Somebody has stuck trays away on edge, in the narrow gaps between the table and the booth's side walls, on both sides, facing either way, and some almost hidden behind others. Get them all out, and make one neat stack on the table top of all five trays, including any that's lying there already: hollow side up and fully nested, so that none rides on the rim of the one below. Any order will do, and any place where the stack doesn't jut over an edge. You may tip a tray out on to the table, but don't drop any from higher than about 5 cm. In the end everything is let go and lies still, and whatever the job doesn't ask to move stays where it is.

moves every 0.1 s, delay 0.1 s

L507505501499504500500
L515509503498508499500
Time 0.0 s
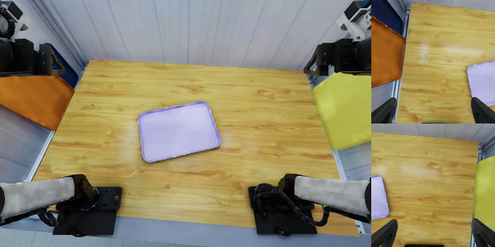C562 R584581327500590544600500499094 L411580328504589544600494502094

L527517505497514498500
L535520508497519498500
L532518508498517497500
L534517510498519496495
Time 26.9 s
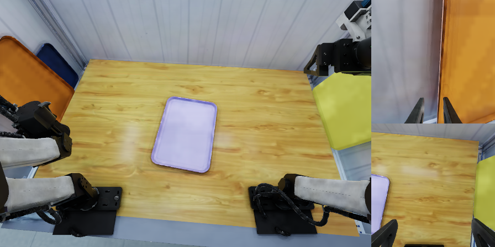C562 R584581327500590544600500499094 L363624321411519541540493591024

L499497510501505502500
L500496509501505502500
L500496508500505501500
L500497508500504501500
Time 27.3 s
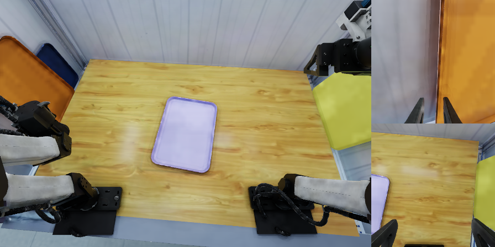C562 R584581327500590544600500499094 L363624322411518542541492591024

L500498507500504501500
L501498506500504501500
L500500504
L500500503
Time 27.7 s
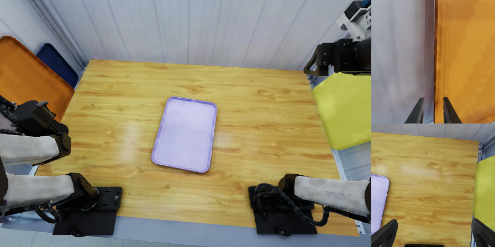C562 R584581327500590544600500499094 L363623323412518544544493590024

hold
hold
hold
hold
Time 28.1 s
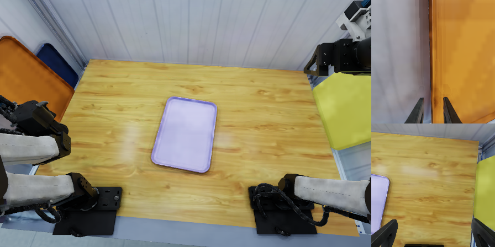C562 R584581327500590544600500499094 L363623324413518545545493589024

L500500499500499500476
L500500499500499500476
L500501500500499500492
hold
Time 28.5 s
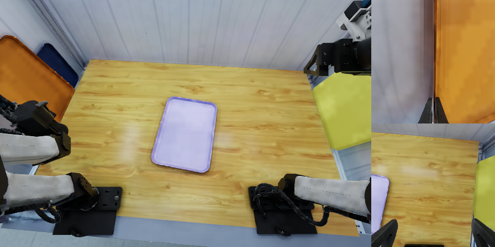C562 R584581327500590544600500499094 L363623324413518545545493589004

hold
hold
L501495499
L501489498
L502476498
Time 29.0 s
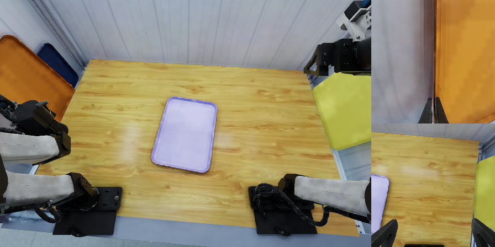C562 R584581327500590544600500499094 L363623324413518545545493589004

L503464497
L504455498
L504454499
L504467498
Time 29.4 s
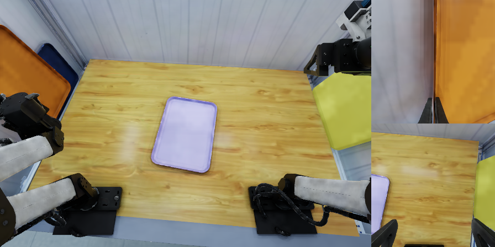C562 R584581327500590544600500499094 L364610324412516546545492589004

L504477497
L503488496
L503491497
L502490497
